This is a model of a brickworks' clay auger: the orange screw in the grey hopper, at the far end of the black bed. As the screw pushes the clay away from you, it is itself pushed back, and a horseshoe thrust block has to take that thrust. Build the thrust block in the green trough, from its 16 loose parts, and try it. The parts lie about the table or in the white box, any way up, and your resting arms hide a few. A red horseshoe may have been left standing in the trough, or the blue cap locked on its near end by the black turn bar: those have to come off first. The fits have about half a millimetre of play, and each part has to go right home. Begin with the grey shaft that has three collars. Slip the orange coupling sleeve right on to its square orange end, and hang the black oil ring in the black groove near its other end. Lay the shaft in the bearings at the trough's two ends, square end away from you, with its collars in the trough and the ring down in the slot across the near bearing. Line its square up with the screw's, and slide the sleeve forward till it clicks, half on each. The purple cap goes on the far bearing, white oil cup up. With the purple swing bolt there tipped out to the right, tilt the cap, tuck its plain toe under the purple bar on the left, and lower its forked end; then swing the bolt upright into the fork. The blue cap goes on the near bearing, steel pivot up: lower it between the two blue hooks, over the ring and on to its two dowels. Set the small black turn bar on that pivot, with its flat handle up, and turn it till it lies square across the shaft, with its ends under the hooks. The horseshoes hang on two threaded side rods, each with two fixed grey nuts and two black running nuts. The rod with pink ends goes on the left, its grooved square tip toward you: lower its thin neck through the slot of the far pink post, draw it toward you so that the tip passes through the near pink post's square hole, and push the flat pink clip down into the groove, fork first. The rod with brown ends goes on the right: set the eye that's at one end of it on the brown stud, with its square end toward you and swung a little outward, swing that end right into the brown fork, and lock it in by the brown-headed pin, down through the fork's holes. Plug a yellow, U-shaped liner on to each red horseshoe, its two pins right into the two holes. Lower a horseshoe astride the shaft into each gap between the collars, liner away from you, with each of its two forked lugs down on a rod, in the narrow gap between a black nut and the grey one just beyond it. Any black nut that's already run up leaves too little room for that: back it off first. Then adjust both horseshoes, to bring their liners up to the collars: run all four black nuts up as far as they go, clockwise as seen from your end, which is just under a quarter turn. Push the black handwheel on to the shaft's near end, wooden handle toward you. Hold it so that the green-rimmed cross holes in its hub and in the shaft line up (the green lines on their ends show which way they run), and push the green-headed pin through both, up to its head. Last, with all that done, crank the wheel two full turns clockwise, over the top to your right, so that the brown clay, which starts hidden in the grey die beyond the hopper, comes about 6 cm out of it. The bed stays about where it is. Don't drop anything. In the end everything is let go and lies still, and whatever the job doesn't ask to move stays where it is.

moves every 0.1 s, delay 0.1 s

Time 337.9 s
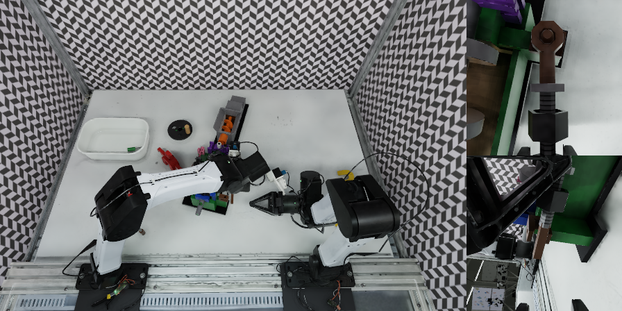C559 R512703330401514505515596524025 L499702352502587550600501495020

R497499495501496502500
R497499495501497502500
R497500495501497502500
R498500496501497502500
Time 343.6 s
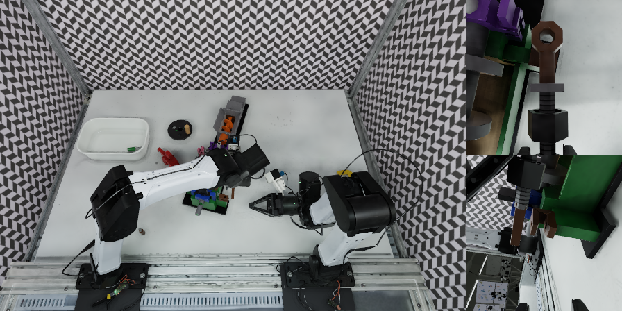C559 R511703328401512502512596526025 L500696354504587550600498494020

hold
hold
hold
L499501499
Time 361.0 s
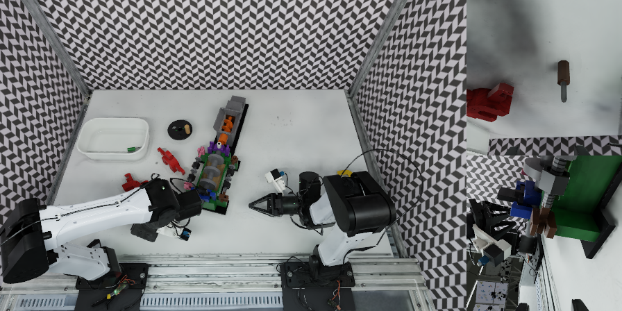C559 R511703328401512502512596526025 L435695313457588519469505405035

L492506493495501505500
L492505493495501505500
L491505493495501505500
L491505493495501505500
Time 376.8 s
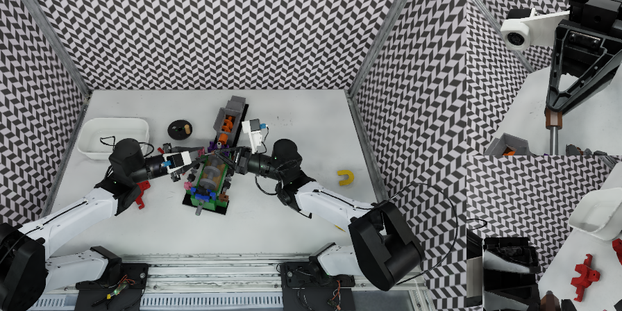C559 R486660352406503534523579556012 L477659350593507537528552419024

L490502491500502501500
L493502492
L496502493
L497503494
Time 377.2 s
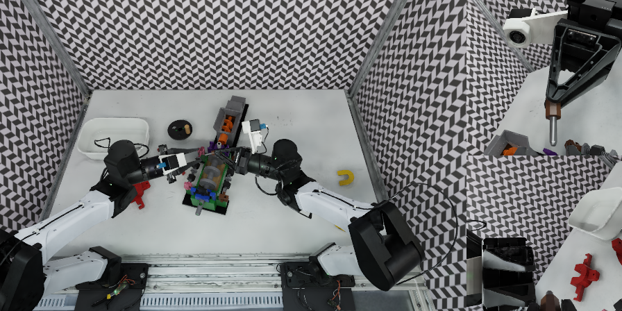C559 R486660352406503534523579556012 L476659349593507536527552419024

L498503495
L497502495
L497502496
L498501496
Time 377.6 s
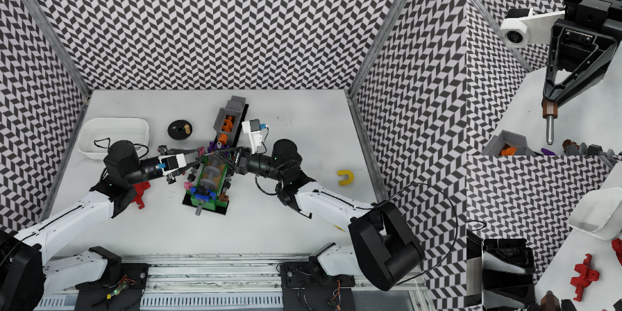C559 R486660352406503534523579557012 L475660348593508535527552419024

L499501498
hold
hold
hold
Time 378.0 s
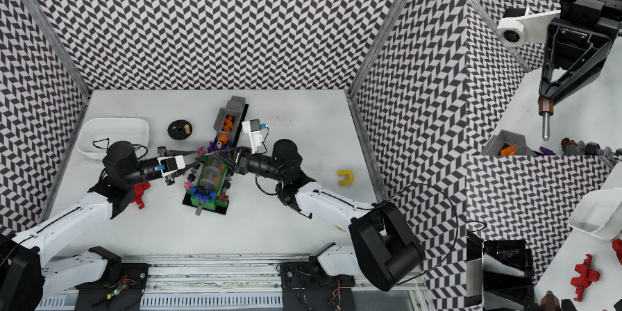C559 R486660352406503534523579557012 L475660348593508535526552419024

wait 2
R502502495502500492490 L499499500495501502500
R505505490503501484490 L499498500490502505500
R505509487502502477490 L498501500485503507500
R504512489501502474490 L499502500483503508500
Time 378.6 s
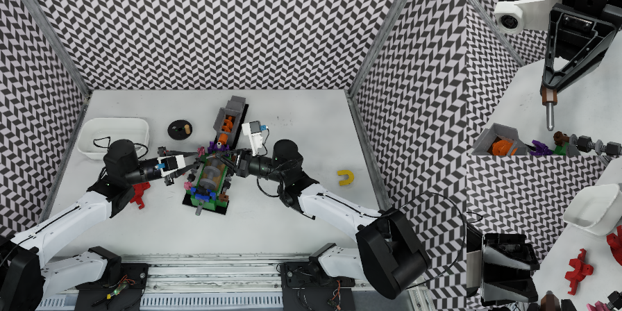C559 R487659348407513535532573560012 L474661348593516533523545414024

R504520492499503471490 L498508497480504508500
R506528493497504469490 L498513495478504509500
R508530492496505469490 L498514495477504509500
R510526491497505469490 L498514495477504509500
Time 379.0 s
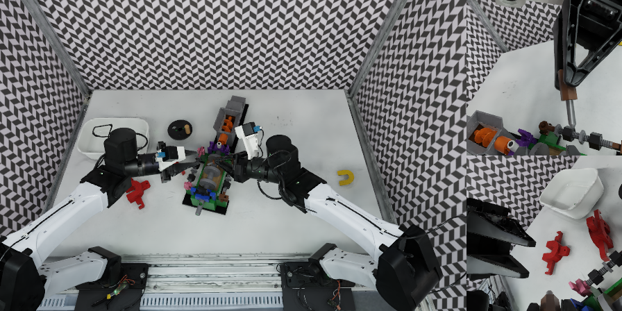C559 R487664344415537537552562559012 L473663347592529526517530406024

R511523491498505469490 L498514494477505509500
R512521492499505469490 L497513493477505509500
R512523492498505469490 L497513492477505509500
R513527493497505468490 L497512491477505509500
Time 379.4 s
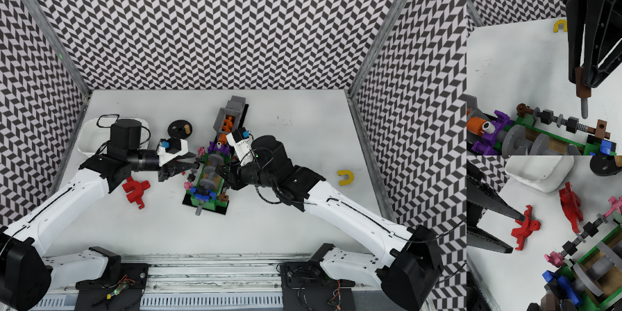C559 R488667341426555539566547559012 L472665347590540518514513402024

R513530494497506467490 L497512490477505508500
R514529494497506467490 L497511490477505508500
R515527493498506468490 L497511489477505508500
R516525494499507469490 L497510489477505508500
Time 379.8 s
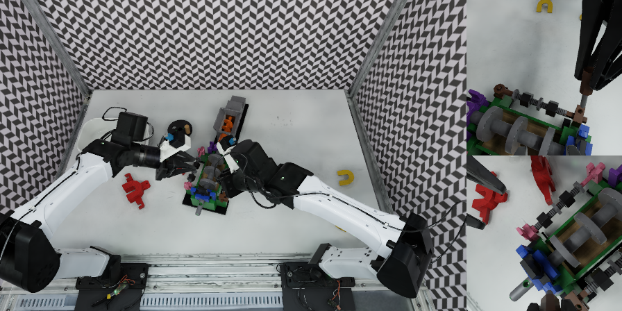C559 R489675337446575539578526557012 L471669346586550506510494401024

R517526494499507471490 L497509489478505507500
R516524496499507474490 L496507489479504506500
R515521497500507478490 L497505489482504505500
R512516501500506485490 L498503489484503504500
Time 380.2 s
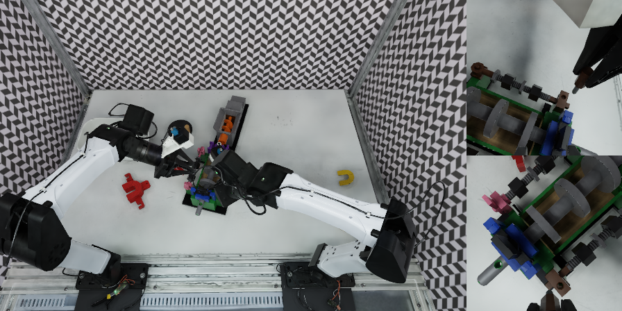C559 R491682334468586540583505555012 L470672345582557494509476403024

R508512503500505492490 L499502490487503503500
R505510505500505496490 L499501491488503502500
R503512505500504498490 L500501493489502502500
R502515504500504498490 L500501494490502501500
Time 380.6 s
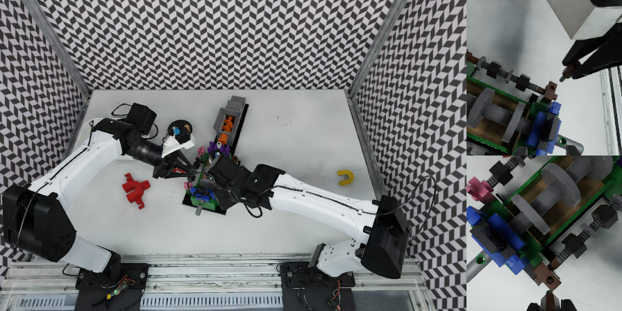C559 R493685334473587542584500554012 L469673343580559487509467406024

R501516504500504499490 L500501494490502501500
R500512504500504499490 L500499495492502501500
R499509504500503499490 L501498497494501500500
R499507504500503499490 L502497498495501499500
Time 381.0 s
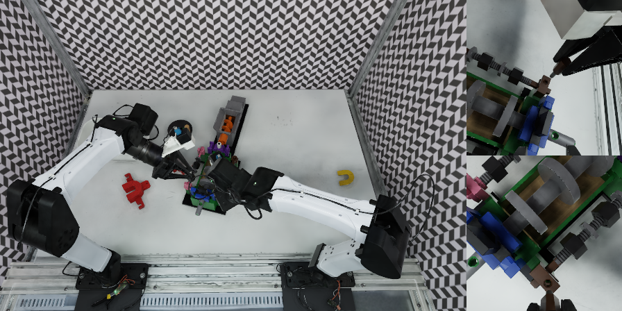C559 R493687335473586543585500553012 L469673342578560483509463408024

R500507503499503498490 L502498499496501499500
R501508502499503498490 L502498499497501499500
R502508502499503498490 L502498500497501499500
R502506501 L502498500497501499500
